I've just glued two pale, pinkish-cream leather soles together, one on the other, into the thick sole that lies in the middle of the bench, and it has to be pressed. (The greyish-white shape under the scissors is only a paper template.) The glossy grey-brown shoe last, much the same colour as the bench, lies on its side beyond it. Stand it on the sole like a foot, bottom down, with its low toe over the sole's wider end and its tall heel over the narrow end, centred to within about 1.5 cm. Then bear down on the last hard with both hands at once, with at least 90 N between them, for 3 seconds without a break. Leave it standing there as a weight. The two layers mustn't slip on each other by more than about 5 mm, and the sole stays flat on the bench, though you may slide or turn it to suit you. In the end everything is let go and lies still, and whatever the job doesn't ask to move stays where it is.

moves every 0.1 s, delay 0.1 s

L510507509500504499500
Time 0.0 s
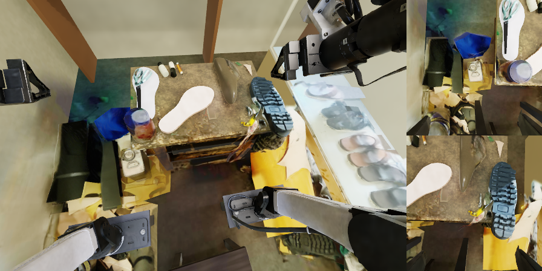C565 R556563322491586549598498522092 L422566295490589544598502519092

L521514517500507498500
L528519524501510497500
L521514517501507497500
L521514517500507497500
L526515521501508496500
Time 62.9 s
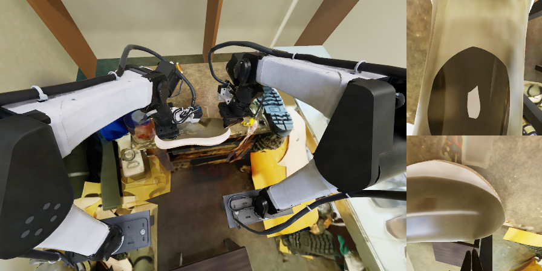C565 R530624316485598490593518531000 L483628309516599504523500403054

R499510499 L499504501
R498511499 L499504501
R499512498 L499504501
R499513498 L499504501
R500512497497500499500 L499504501
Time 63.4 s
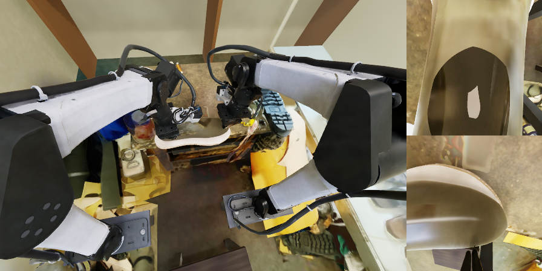C565 R529626316484598492593518532000 L483628309516599504523500403054

R500512497497500499500 L499504501
R501510497496500499500 L499504501
R501509498496500499500 L499504501
R501508498496500499500 L500504501
R501508498496500499500 L500504501
R501508498496500499500 L499504501
R501508498496500499500 L499504501
R501508498496500499500 L499504501
R501508498497500499500 L499504501
R501508499497500499500 L499504501
R501508498497500499500 L499504501
R501508498497500499500 L499504501
R501508498497500499500 L499504501
R501508498497500499500 L499504501
R501508498497500499500 L499504501
R501520493495499498500 L502519499498501500490
R501531489493499497500 L504533498496503500490
R502531487493499497500 L503534498496503500490
R502533486493499496500 L503536497495502500490
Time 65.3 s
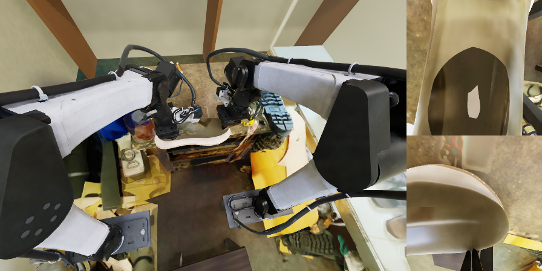C565 R529627316484598492593518532000 L483628309516599504523500403054

R502535486492499496500 L503538497495502500490
R501537486492499496500 L503541498495502500490
R501538486492499496500 L504542498495502500490
R500540486491499496500 L505543498496502499490
R500541486491499496500 L505545498495502499490
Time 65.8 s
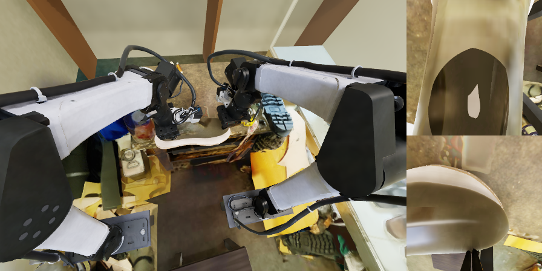C565 R529627316483598494593518532000 L483628309516599505523501403054

R499543487492499496500 L505548498495502499490
R499546486492499496500 L506550498494502499490
R499548485491499496500 L506553498494502499490
R498550485491498496500 L506555498494502499490
R498553485490498496500 L507558498494502499490
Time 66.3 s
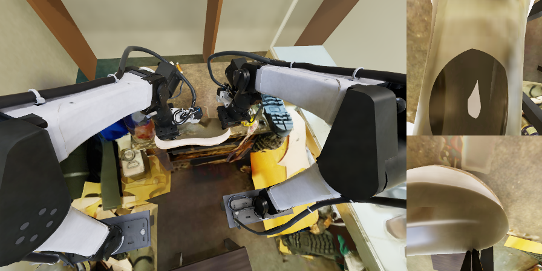C565 R529628316483598495593518532000 L483629309515599506523502403054

R498555484490498496500 L507561498494502499490
R501560478487498494500 L507567495492503499490
R503565473485498493500 L508572493490504499490
R503562474485498493500 L508568494490504499490
R505565469483497492500 L508573492489505499490
R506562469483497492500 L507570491489505499490
R506559470483497492500 L506567491489505499490
R508561466481497491500 L506570489488505499490
R508558467481497491500 L506568489488505499490
R508556467481497491500 L505566489488506498490
R510557464480497491500 L505568487487506498490
R511557462479497490500 L505568486486507498490
R511555462479496490500 L505566486486507498490
R511554464479496490500 L506565488487507498490
R511553467480497491500 L507563490488508497490
R511555468480497490500 L509564493488509497490
R511556470481497490500 L510564495489509497490
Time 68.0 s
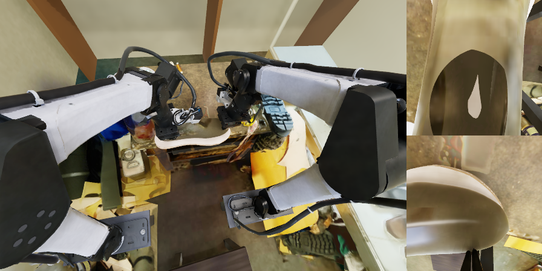C565 R529628316483598495593517532000 L483629309515599507523503403054

R511557471481497490500 L512565497490510496490
R511558471482496491500 L512565498491510496490
R511558471482496491500 L511565498491510496490
R511558471482496490500 L511565498491509496490
R511558471482496490500 L511565498491509496490
R511558471482497491500 L511565498490509496490
R511558471482496491500 L511565498490509496490
R511558471482496490500 L512565498491510496490
R511558471482496490500 L512565498491510496490
R511558471482496491500 L511565498491509496490
R511558471482496490500 L511565498491509496490
R511558471482496490500 L511565498491509496490
R511558471482497491500 L511565498490509496490
R511558471482496491500 L511565498490509496490
R511558471482496490500 L512565498491510496490
R511558471482496490500 L512565498491510496490
R511558471482497491500 L511565498491509496490
R511558471482497491500 L511565498491509496490
R511558471482496490500 L511565498491509496490
R511558471482496490500 L511565498491509496490
R511558471482496491500 L511565498491509496490
R511558471482497491500 L511565498491509496490
R511558471482496490500 L511565498491509496490
R511558471482496490500 L511565498491509496490
R511558471482496491500 L511565498491509496490
R511558471482496491500 L511565498491509496490
R511558471482496490500 L511565498491509496490
R511558471482496490500 L511565498491509496490
R511558471482496491500 L511565497491509496490
R511558471482496491500 L511565497491509496490
R511558471482496490500 L511565498491509496490
R511558471482496490500 L511565498491509496490
R511558471482496491500 L511565498490509496490
R511558471482496491500 L511565497490509496490
R511558471482496490500 L512565498491509496490
R511558471482496490500 L512565498491509496490
R511558471482496491500 L511565498491509496490
R511558471482496491500 L511565498491509496490
R511558471482496491500 L511565498491509496490
R511558471482496490500 L511565498491509496490
R511558471482496491500 L511565497491509496490
R511558471482497491500 L511565497491509496490
R511558471482496491500 L511565498491509496490
R511558471482496491500 L511565498491509496490
R511558471482496491500 L511565498491509496490
R511558471482496490500 L511565498491509496490
R511558471482496490500 L511565498491509496490
R511558471482496491500 L511565497491509496490
R500500500500500500500 L500500500500500500490
hold
R501505498 L501503501
R502506498 L501504501
R502505498 L501503501
R502504498 L501502500
R502503498 L500502500
R502502498 L501502500
R502501498
R502500499
R502499500
R502499500
R502499500
R502499500
R502499500
R501500503
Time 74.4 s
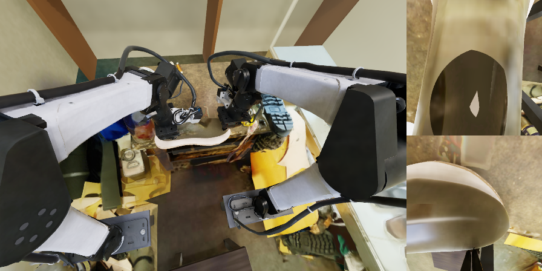C565 R529627315484598494593517531000 L483628309516599506522502403054

R501499503
R501499503
R501498504
R501498504
R501498504
R501498504
R501498504
R500498504
R500498503
R500499502
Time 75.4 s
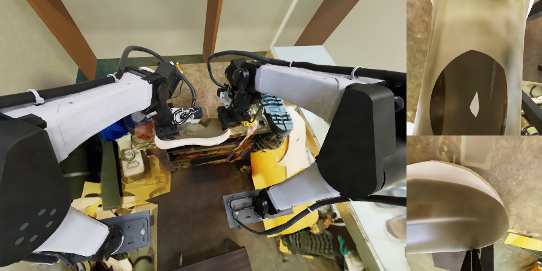C565 R529627315484598493593517531000 L483628309516599506522502403054

R500499502
hold
R500499502
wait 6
R502485501 L500502500500500500514
R504470501 L501501500500500500506
R503470504 L501502500
R504466506504500501500 L501501500499500499520
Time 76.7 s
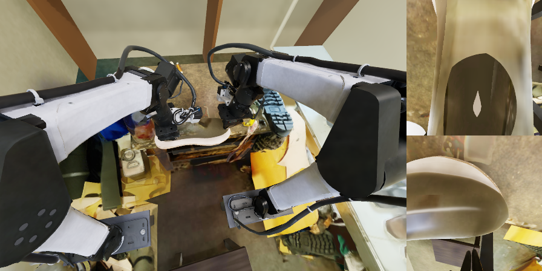C565 R529623315485598490593518532000 L483628309516599506522503403061

R507460505505501502500 L501499500499500500523
R506462505506501502500 L500499500500500500512
R510454507509501503500 L498485500500500500505
R515448506510501503500 L496470499500500500505
R520445508512501504500 L495455502502500500507
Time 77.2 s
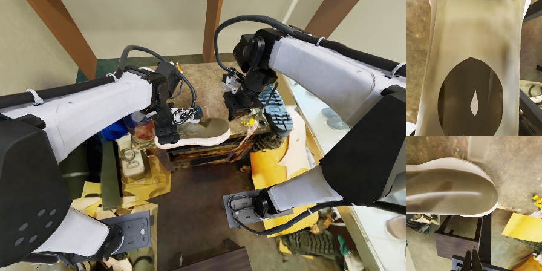C565 R532609316484598492593518531000 L483627308515599504522500403085

R521446508514501505500 L496444505505501498505
R516460505511500504500 L495441506506501498500
R511472502509500503500 L494444506506500498500
R506481500506499502500 L493451507505500498500
R504486498504500502500 L493458506505500499500
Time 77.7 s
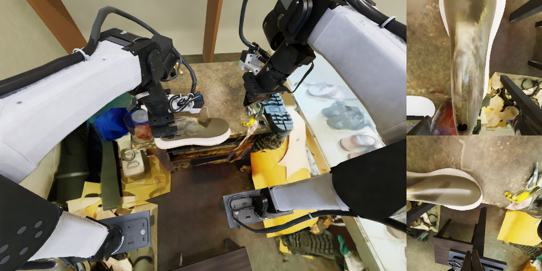C565 R539594319482598504594516531000 L482609307515599502522499402090

R502489499504500502500 L494464505505500499500
R501491498504500502500 L494470504504500499500
R500491497503501502500 L494474503504500499500
R500491497503501502500 L494477504504500499500
R500492497503501502500 L494481503503500499500
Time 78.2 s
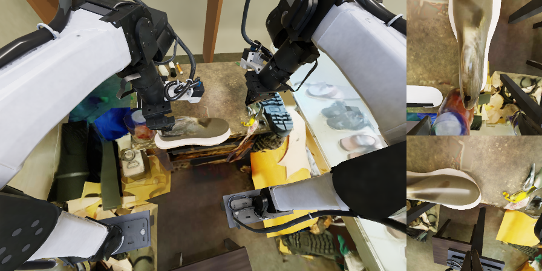C565 R540593319482598504593516532000 L481599308516599504521500402090

R500492497503501502500 L494482503503500499500
R500492497503501502500 L494484503
R500492497503501502500 L495484503
R500491497503501502500 L495484503
R500493498503501502500 L495487503
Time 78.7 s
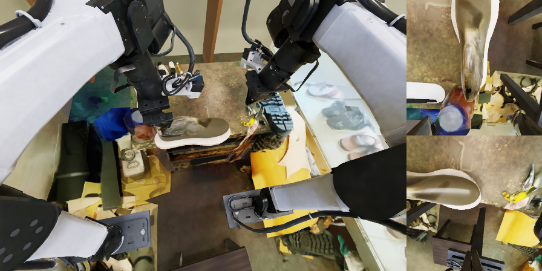C565 R540592319481598505593516532000 L481594308516599505521501402090

R499496499 L495492503
R499498498 L495495503
R499499498 L495496502
R499499498 L495495502
R499499498 L495496502
R499499498 L495496502
R499499498 L495496502
R499499498 L495495502
R499499498 L495495502
R499499498 L496496502
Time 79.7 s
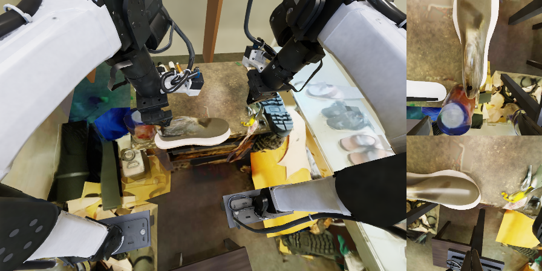C565 R540591319481598507593516532000 L480593308517598505521502402090

R499499498 L497496502
R499500498 L497496502
L497496502
R500501499 L497496502
R500502499 L497496502
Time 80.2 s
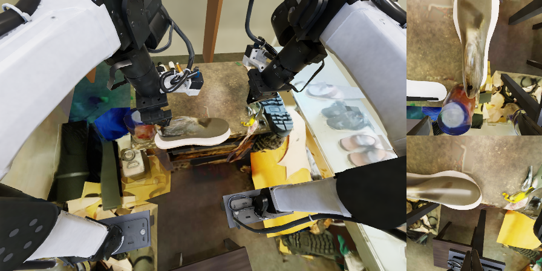C565 R540590319480598508593517532000 L480593308517598506521502402090

R500502499 L497496502
R500502499 L497496502
R500502498 L497496502
R500502498 L497498501
R500502498 L498499501
R500502499
R500502499
R500502499
R500502499
R500502499
R500502499
R500502499
R500502499
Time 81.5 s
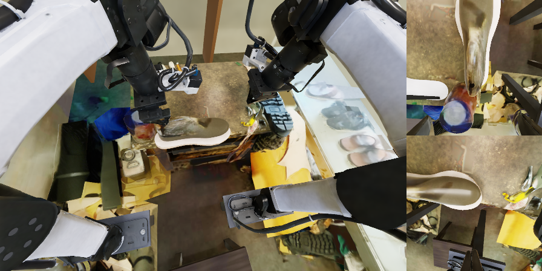C565 R540591319480598508593517532000 L479592308517598506521503402090

R500502499
R500502499
R500502499
hold
hold
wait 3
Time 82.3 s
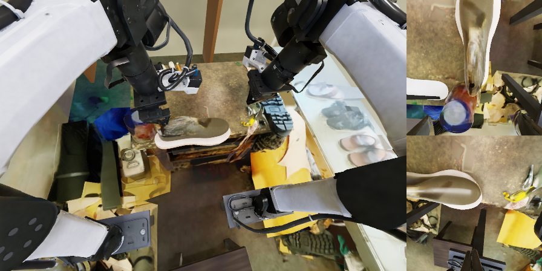C565 R540591319480598507593517532000 L479592308517598506521503402090

hold
hold
hold
hold
hold
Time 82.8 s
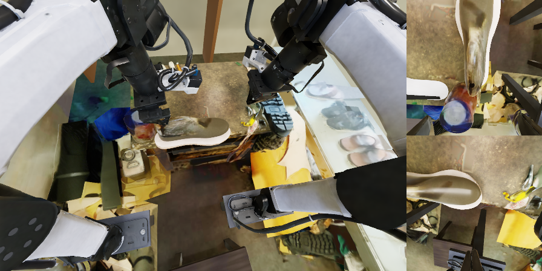C565 R540591319480598507593517532000 L479592308517598506521503402090

done
